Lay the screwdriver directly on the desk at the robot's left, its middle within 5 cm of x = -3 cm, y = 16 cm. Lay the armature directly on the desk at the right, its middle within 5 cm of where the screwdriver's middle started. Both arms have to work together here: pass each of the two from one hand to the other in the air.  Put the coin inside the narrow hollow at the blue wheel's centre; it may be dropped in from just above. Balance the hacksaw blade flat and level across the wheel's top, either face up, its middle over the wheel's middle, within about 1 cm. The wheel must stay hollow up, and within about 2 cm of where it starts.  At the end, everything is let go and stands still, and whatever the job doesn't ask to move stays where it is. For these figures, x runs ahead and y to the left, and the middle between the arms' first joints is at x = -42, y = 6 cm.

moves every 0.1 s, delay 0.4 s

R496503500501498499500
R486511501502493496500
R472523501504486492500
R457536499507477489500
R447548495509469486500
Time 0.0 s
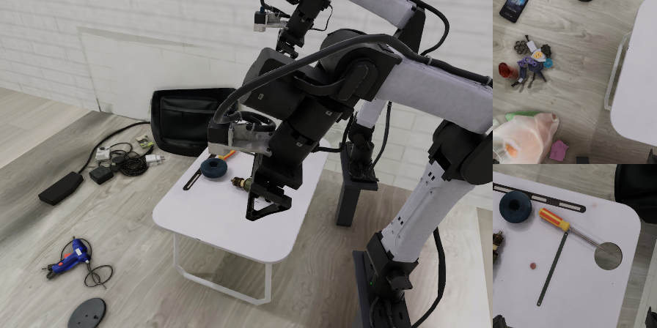C538 R522599485454588506512500599092 L503600351455589506511499599092

R444558490510463485500
R443566486511458485500
R448572481510456485500
R455575478509455486500
R463573477507457487500
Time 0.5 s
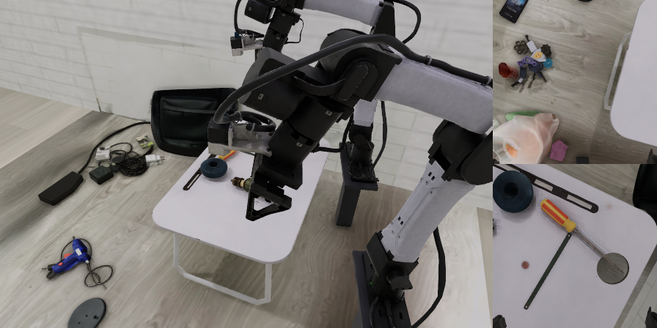C538 R508615485469595500490497599092 L503600351455589506511499599092

R472564478506461490500
R479550482504468493500
R485530488503476497500
R488511494502485500500
R489499498502491503500
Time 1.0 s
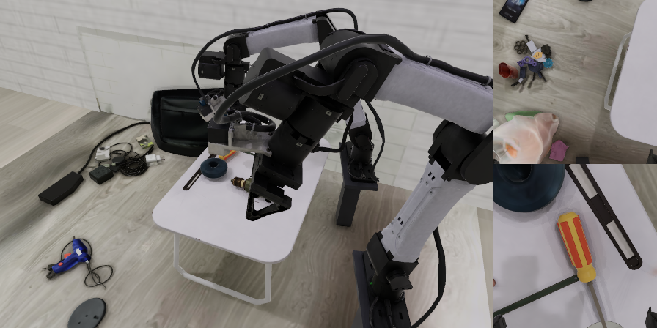C538 R491650476495600497440500580092 L503600351455589506511499599092

R490495499501495503500
R492496498501496503500
R492496498501497503500
R493497498501497502500
R493497498501498502500
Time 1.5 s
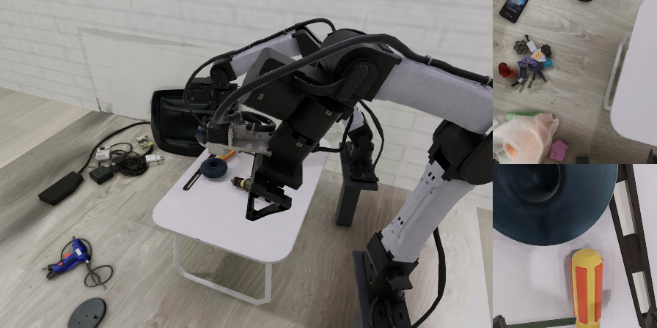C538 R489661473503600499424503565092 L503600351455589506511499599092

R496499499
R499502499
R500502500
hold
hold
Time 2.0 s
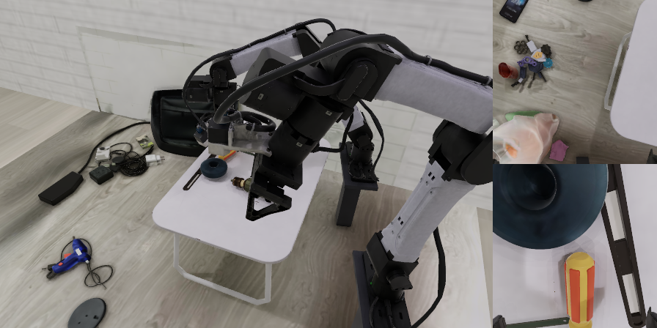C538 R487660472501600500422501563092 L503600351455589506511499599092

hold
hold
R498508499500500500478
R497515498500499500478
R499517498500499499489
R503518498500499497482
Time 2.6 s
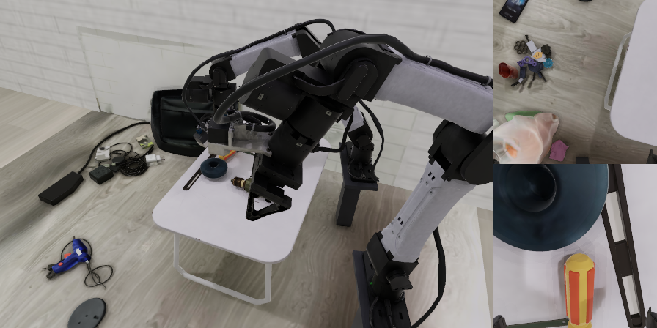C538 R487660472501600500422501563092 L503600351455589506511499599092

R506517499500500497482
R507517499499500496491
R509517499499500496500
R509517498499500496500
R510515498499500496500
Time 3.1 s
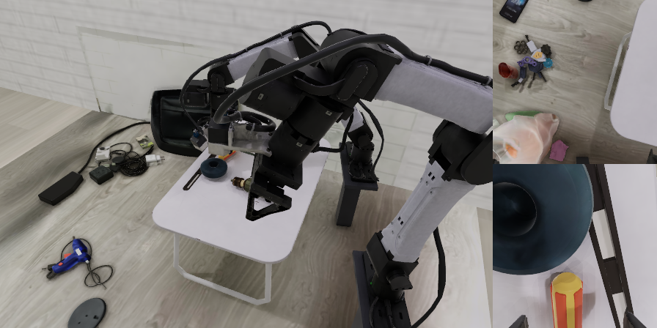C538 R483664472497600500422498562058 L503600351455589506511499599092

R511515498499500496500
R511515498499500496500
R511513498499500496500
R511511499499500496500
R510509499499500496500
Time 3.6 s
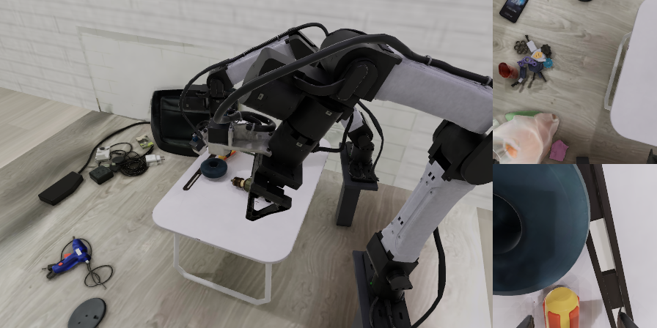C538 R482667472497600500422498562053 L503600351455589506511499599092

R510509498499500496500
R510509498499500496500
R510508498499500496500
R508506499499500497500
R506504499
R504502499
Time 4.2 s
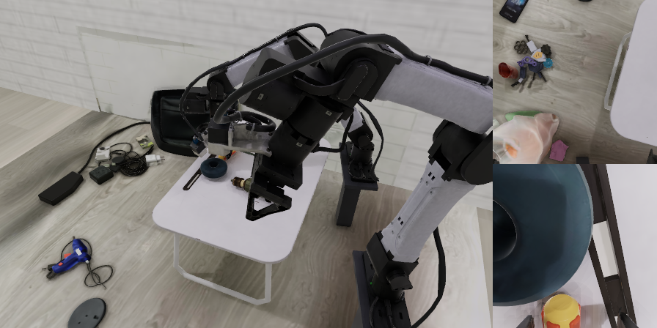C538 R483669472498600500421498562053 L503600351455589506511499599092

hold
hold
hold
hold
hold
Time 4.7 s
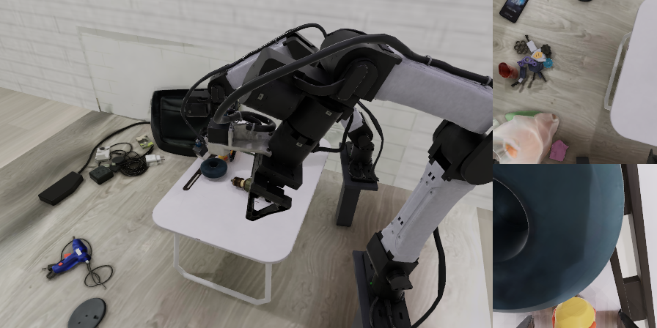C538 R485671472501600500421501562053 L503600351455589506511499599092

hold
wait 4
R499498500501500500460
R499498500501500500460
R499498501501500500468
R499498500501500500478
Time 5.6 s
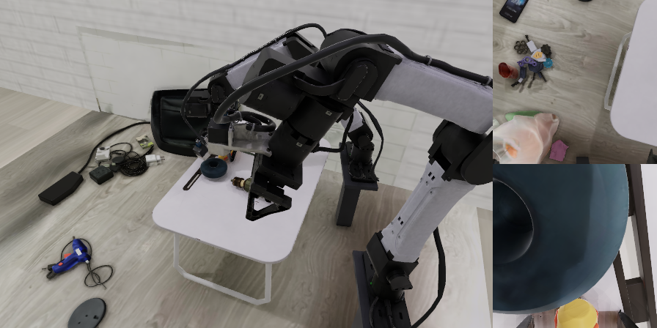C538 R485671471501600499421501562053 L503600351455589506511499599092

R499498500501500500478
R498498501501500501478
R498491501 L497503504502500500500
R499483501 L493505507505500501500
R497473499500501501490 L490508511508499501500
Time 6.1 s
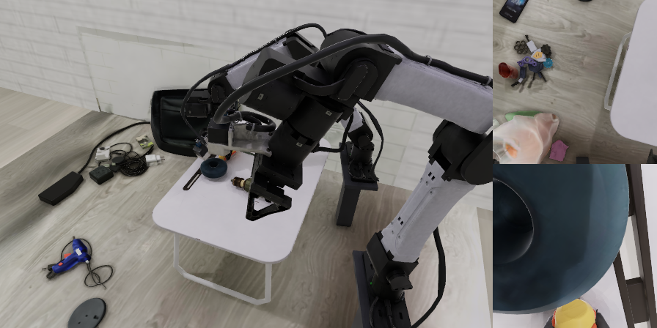C538 R485671471501600499421501562023 L503600351455589506511499599092

R493464498499502504490 L489509515510499501500
R491460495497505507490 L488510520513500501495
R493458492494508508490 L486512524514500500495
R494456486490512509490 L485514528517501500495
R493456482488516511490 L485515531518501500500
R495460479485519511490 L486515532520501499500
R499466476483521510490 L488515533520501498500
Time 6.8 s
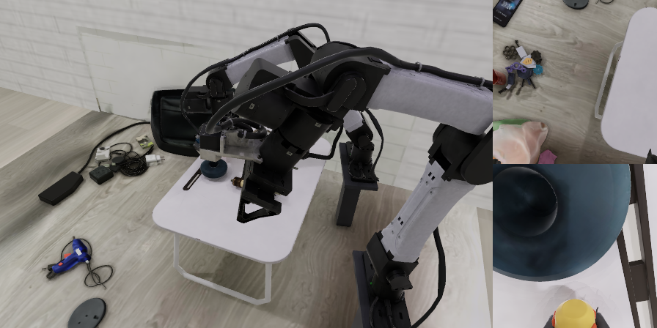C538 R487666471505600498422505563023 L499603353452587513510491599089

R504472474480521508490 L489515534521501498494
R506476474479521506490 L491515534521501497494
R506476474478521504490 L493514534521502496494
R506475474477521503490 L495514534521502496500
R505474473477520503490 L497513534520503496500
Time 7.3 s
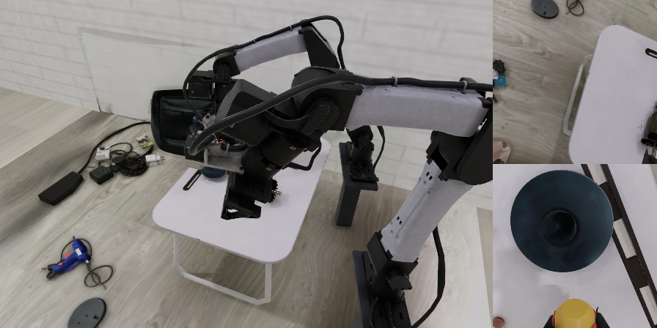C538 R486655464494599485434508575023 L492610362451582529510471595085

R506473472476520502490 L499513534520503495500
R506472472475519501490 L501512533520504494494
R507472472474518500490 L503512532520504493494
R507472472473516498490 L505512532520504493495
R508471471472515497490 L506511532520505493500
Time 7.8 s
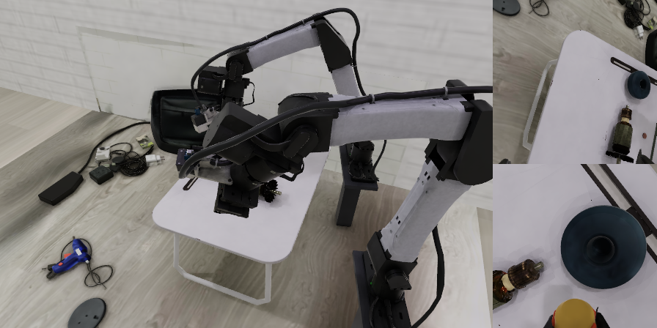C538 R488651454484592465453524585023 L488616373452574547510451586078

R508471470472514496490 L509510531520505492495
R509470470472512495490 L510510530520506492500
R510469469471510494490 L513509530519506491500
R511469467471508493490 L515509529519507491500
R512468466471506491490 L516508528519508490494
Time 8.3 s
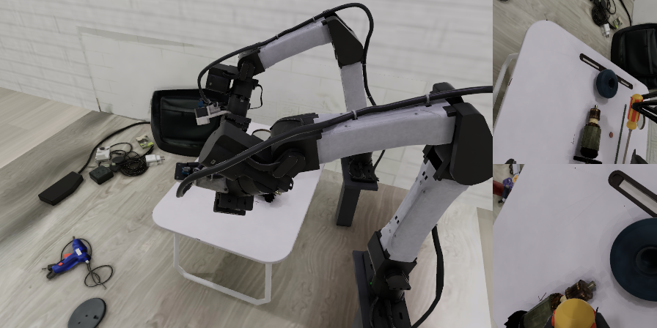C538 R490645445476580445471548583023 L487622383456564564509432573070

R513467466470504490490 L518508526519508490494
R513467467471502489490 L520508525518508490495
R514467468471501488490 L522507525517509489500
R514469469472499488490 L523505523517509489500
R516471471473497487490 L523504522517510490500
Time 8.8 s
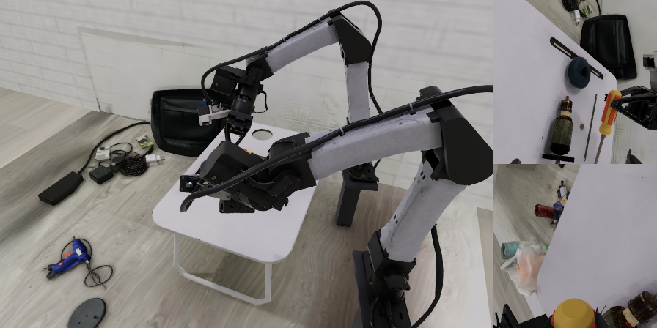C538 R491639435474562426485573567023 L490627391464551578506418557063

R516479475477496487490 L523504519515509490495
R514487479480495488490 L523503517514509490495
R512491486485496491490 L517501513510507492500
R510498491489497492490 L514499511508506493500
R509504494491497493490 L512499509507506495500
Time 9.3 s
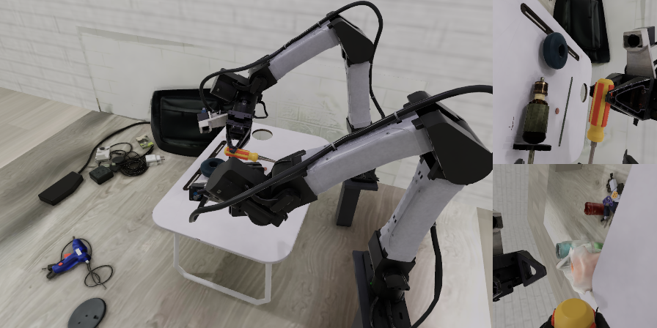C538 R493633424479541411496590543023 L496631398475538589502408540059

R507507494492497494490 L512500509506505496500
R507507495494497495490 L510500508505505496500
R507508496495498495490 L510499507505505496500
R506507497496498497490 L509499506505505497500
R506509498496498497490 L509500507505504498500
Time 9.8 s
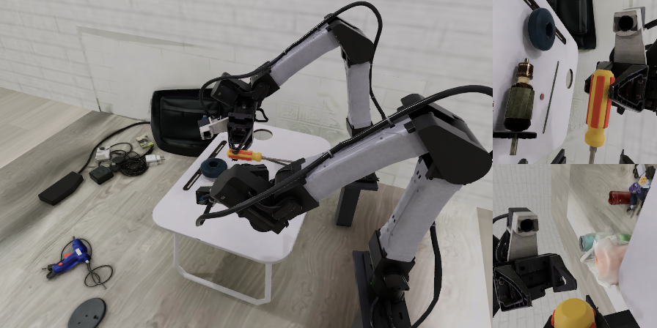C538 R495632420483531406501595531023 L501632401482531593497405531056

R505508498496498497490 L508500506504504498500
R505505498496498497490 L508499506503504497500
R505502498496498497490 L507498505503504498500
R505500498496498498490 L506498505503503498500
R505500498496498498490 L506498504502503498500
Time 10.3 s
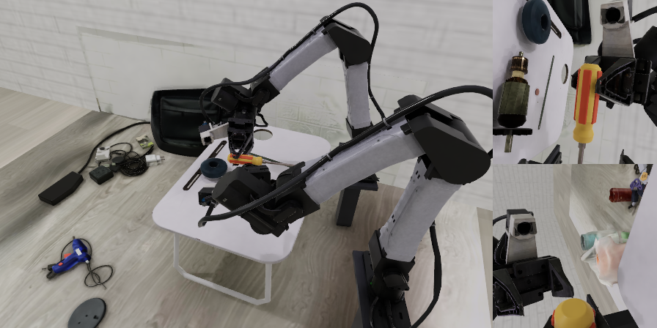C538 R495635420484529406503596529023 L502632403484528595496404528056

R505501498497498498490 L505499504502503498500
R505501499497498498490 L504499503502503499500
R503500499 L502499502
R502500499 L501498501
hold
